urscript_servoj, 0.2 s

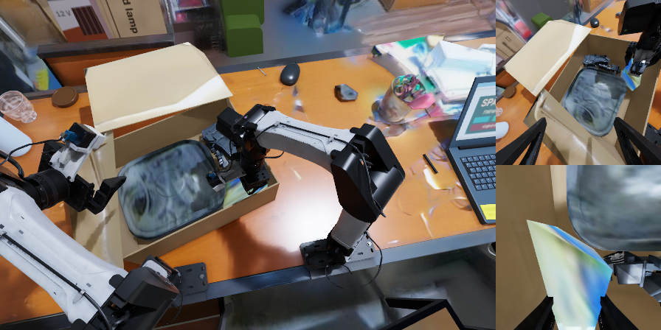R joints 38 100 72 -66 -13 -66, 209 -15 79, -19 15 -97, 96 24 -15, 49. L joints 45 69 82 -92 45 90, 217 278 290, 60 -41 -69, -69 -69 -19, 94. Camera -60 32 783, 42 -8 -90, -18 -98 0
servoj([0.6680, 1.7503, 1.2633, -1.1452, -0.2314, -1.1452]) # right
rq_move(122) # right
servoj([0.7868, 1.2087, 1.4344, -1.6079, 0.7915, 1.5661]) # left
rq_move(3) # left

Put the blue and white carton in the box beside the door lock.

servoj([0.6658, 1.7528, 1.2605, -1.1503, -0.2347, -1.1374]) # right
rq_move(236) # right
rq_move(0) # left
